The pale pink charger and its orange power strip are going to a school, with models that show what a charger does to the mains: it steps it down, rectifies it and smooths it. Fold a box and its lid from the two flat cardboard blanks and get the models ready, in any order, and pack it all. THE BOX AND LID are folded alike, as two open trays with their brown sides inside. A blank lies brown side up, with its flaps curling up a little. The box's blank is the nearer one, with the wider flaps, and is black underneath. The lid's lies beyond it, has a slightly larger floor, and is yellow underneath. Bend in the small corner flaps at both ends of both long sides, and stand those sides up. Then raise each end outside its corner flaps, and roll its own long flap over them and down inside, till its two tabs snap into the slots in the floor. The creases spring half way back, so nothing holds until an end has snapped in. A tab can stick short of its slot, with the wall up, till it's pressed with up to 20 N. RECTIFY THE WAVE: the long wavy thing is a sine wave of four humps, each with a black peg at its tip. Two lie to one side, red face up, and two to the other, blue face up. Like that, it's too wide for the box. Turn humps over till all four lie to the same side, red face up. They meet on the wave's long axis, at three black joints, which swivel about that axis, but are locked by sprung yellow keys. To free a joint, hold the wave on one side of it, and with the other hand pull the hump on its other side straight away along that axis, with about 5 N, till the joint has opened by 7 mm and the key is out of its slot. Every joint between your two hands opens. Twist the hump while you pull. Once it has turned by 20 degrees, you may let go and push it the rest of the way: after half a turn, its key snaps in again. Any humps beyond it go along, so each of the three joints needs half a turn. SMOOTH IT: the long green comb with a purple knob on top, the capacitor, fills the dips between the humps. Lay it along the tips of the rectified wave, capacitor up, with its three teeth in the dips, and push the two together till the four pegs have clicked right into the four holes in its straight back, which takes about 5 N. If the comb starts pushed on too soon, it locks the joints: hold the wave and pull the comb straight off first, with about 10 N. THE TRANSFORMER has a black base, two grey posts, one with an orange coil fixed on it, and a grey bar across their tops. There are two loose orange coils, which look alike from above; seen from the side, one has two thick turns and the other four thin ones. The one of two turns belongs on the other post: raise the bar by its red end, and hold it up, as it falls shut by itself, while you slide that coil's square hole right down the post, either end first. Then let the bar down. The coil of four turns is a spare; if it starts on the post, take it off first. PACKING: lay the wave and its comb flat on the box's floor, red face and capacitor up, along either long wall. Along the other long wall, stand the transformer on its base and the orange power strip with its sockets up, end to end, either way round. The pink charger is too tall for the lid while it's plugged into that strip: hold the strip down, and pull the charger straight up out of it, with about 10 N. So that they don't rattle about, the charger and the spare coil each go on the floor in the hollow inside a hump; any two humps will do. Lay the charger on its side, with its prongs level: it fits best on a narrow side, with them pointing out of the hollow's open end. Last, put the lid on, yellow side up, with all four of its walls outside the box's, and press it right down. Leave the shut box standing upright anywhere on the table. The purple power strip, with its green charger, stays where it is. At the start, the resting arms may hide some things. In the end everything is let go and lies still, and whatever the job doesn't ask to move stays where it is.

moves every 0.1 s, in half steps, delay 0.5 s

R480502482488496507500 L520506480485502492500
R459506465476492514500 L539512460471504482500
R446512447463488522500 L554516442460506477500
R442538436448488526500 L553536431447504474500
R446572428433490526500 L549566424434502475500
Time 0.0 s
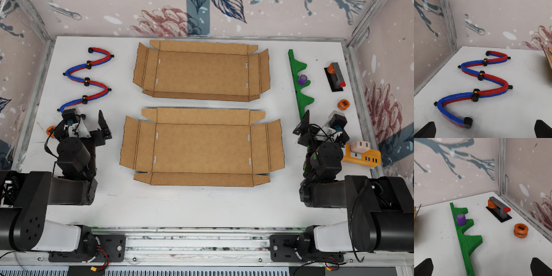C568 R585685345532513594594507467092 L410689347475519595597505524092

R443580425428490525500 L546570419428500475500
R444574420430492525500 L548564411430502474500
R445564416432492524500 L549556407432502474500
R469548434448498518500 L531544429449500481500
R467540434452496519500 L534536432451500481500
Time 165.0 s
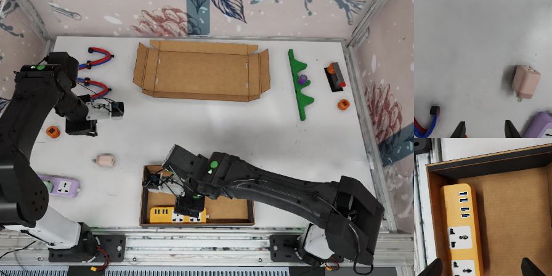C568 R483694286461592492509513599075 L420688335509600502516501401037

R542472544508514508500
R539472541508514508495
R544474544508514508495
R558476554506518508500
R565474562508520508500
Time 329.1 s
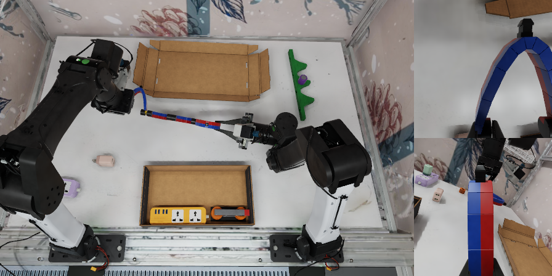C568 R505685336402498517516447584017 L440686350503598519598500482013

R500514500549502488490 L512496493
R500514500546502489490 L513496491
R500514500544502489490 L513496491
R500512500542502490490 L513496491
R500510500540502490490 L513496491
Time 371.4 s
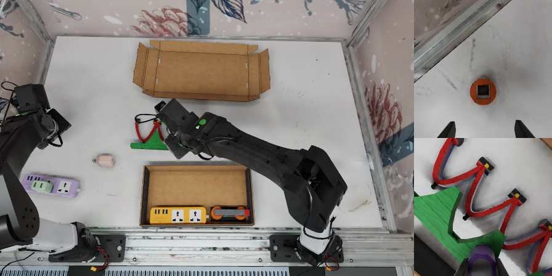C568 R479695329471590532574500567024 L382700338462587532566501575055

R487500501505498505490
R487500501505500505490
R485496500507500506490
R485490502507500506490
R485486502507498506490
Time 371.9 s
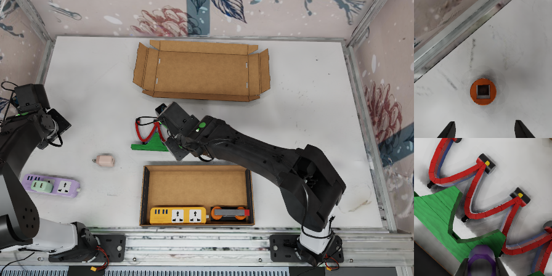C568 R479698329470590533574500567024 L382700338462587532566501575055

R485482502507498506490
R485482502507498506490
R485484502507500506490
R485484502505500505490
R485484500505498505490
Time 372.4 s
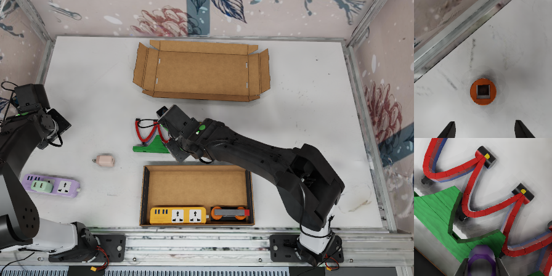C568 R479701328471590533574500567024 L382700338462587532566501575055

R485484500505498505490
R485482500505498505490
R485484500505498505490
R485482500505498505490
R485482500505498505490
R485482500505498505490
R485500500505500505490
R484516500505500505490
R486528498505500503490
R488532499
R487516501505500503490
R489508503505500503490
R493512502
R496512501
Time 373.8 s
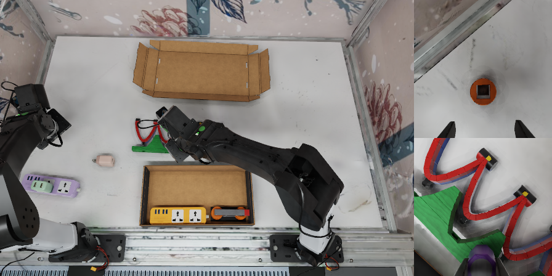C568 R478702329470589533574500568024 L382700338462587532566501575055

R496506507
R497500514500498500490
R498500516
R496498515
R499498512
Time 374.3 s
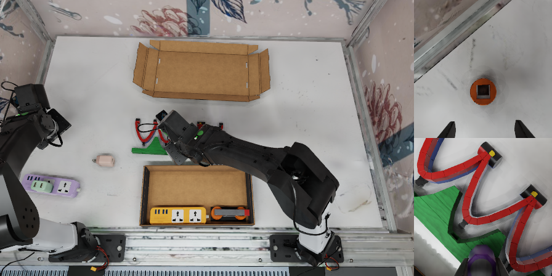C568 R477706329469589534574500567024 L382700338462587532566501575055

R499498510
R500498508
R500498508
R500498506
hold
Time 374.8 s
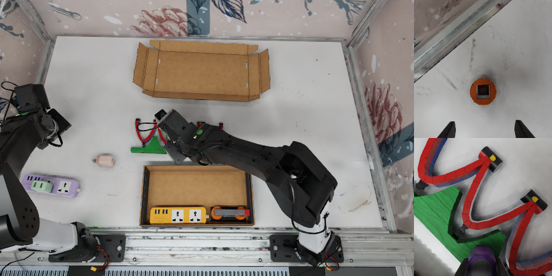C568 R477706330468588535573500568024 L382700338462587532566501575055

hold
hold
hold
hold
hold
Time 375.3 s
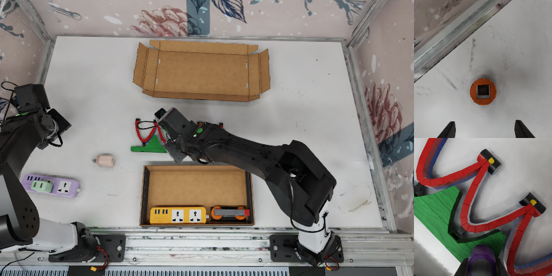C568 R476706331468588534573500569024 L382700338462587532566501575055

R500498500502502500524
R500500498502502500524
R500500498502502500521
hold
hold
hold
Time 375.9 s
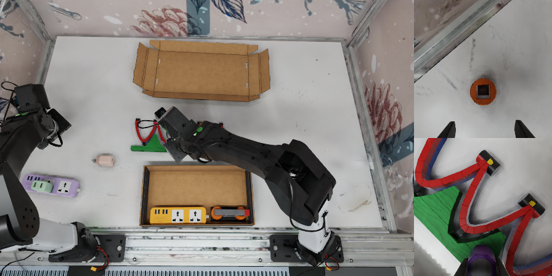C568 R476706331468588534573500569025 L382700338462587532566501575055

hold
R504472491500498500500
R510444486499496498500
R514436485495486495500
R513426489496476493500
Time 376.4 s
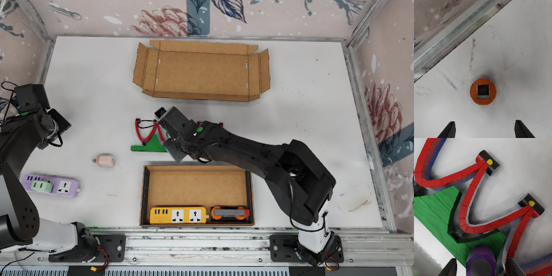C568 R477706331468588534573500569047 L382700338462587532566501575055

R510440492494462490500
R517464492489454485500
R522484487485450480506
R525500484482448475506
R524512479480446472506
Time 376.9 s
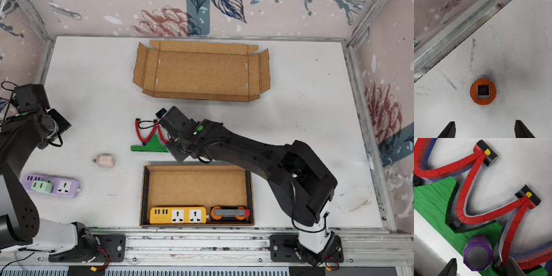C568 R479704330472590532572498570047 L382700338462587532566501575055

R529516474478446472500
R529508474478446474500
R529500476480446474500
R528498478479446476506
R531500477477448476506
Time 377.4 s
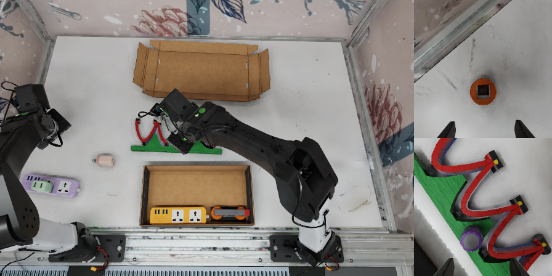C568 R480698332473594523553494585053 L382700338462587532566501575055

R527500482481452477505
R524500488483458479500
R520500485485470486500
R516504486490480491500
R512508486493488494500
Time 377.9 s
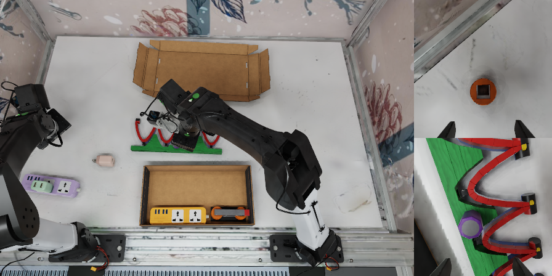C568 R483699332484598510525495597059 L382700338462587532566501575055

R506510491495492497500
R504510491495496497500
R504508491494496499500
R504508491494496499500
R507510489495496497500
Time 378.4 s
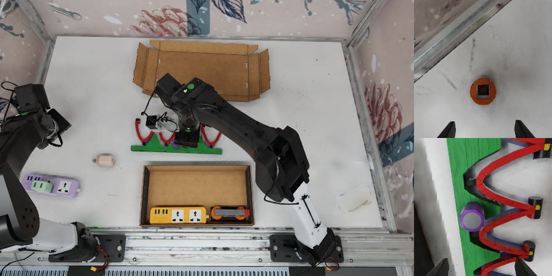C568 R485699333490599503507497600063 L382700338462587532566501575055

R507510489493498496500
R507508489493498496500
R507508487493498496500
R507508489493498496500
R507508489493498496500
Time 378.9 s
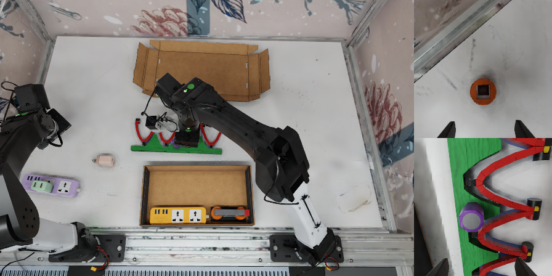C568 R485699333490599504505497600063 L382700338462587532566501575055

R507508489493498496500
R507506489494498499500
R507504489494498499500
R507504489494498499500
R507504489494498499500
R507504489494498499500
R504524491494498499500
R500538492
R497542497
R492540500
R492536500
R492532498499498504500
R492524500
R492522500
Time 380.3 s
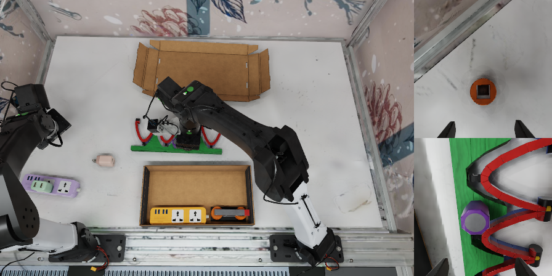C568 R486703332492600502505499600063 L382700338462587532566501575055

R492522498
R495524497
R497526497
R495520497
R494514499
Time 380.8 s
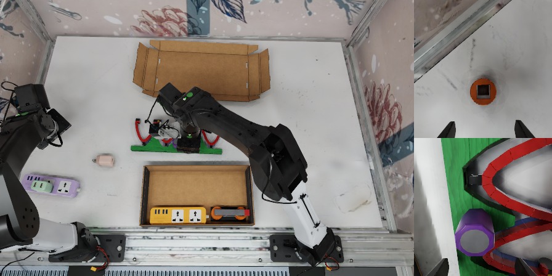C568 R486708332492600502504499600063 L382700338462587532566501575055

R494508499
R494506499
R497506497
R497506497
R497506497
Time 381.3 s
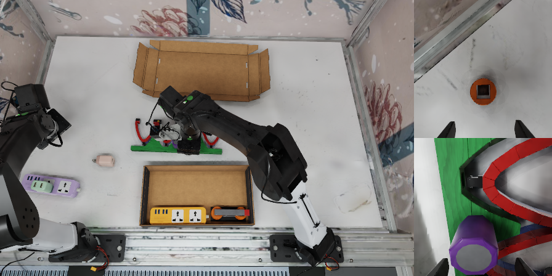C568 R486711331492600502504498600063 L382700338462587532566501575055

R497506497
R497506497
R497506497
R497506497
R497506495
R497506497
R499504498
hold
R499502498498498500460
R500502498498500500460
R500502498498500500460
R500502498498500500471
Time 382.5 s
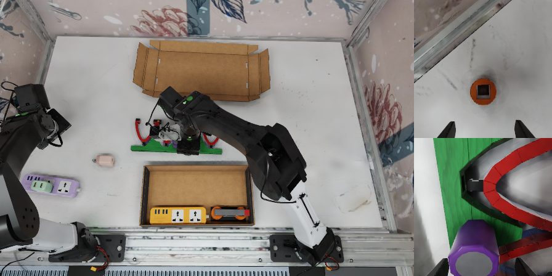C568 R485712331491600502504499600063 L382700338462587532566501575055

R500502498498500500472
R500502498498500500472
hold
hold
hold
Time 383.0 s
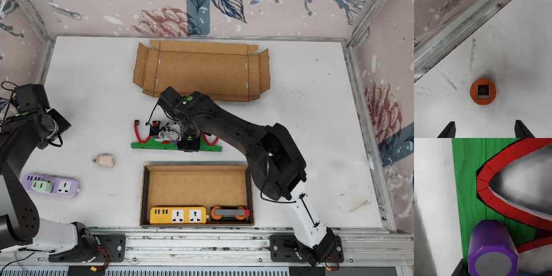C568 R485712331491600501504499600029 L382700338462587532566501575055

hold
R503472497
R506442493
R506426493
R503402497
R497384503505500505490
R495402505507500506490
R495406495508500508490 L492518508
R498410483508500510490 L486536515500502498500
R506416454509500513490 L479548519
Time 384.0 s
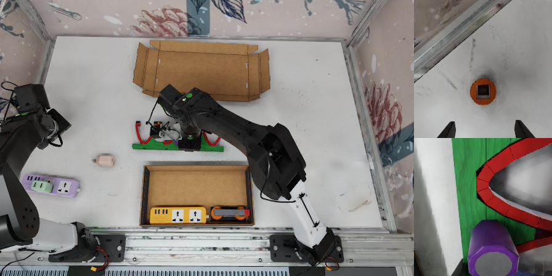C568 R487709330494600498504502600028 L382700338462587532566501575055

R508414436513502520490 L479556517
R502420443513502520490 L488542515
R494430443515500522490 L490532516502502500500
R493448447514502524490 L490528514
R509462432512502519490 L489532512
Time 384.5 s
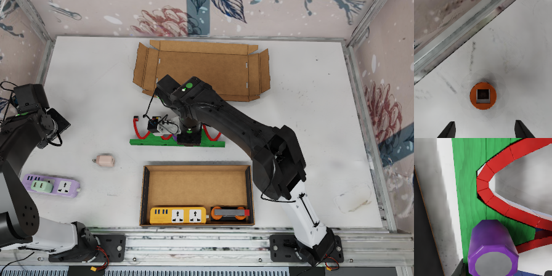C568 R487700330494600497504503600028 L381702339461586532565501576055

R503458447512502519490 L490530506
R496452451513502522490 L495524505
R496454450514504524490 L499518504
R507460434513502522490 L501516502
R502460445512502519490 L502516500
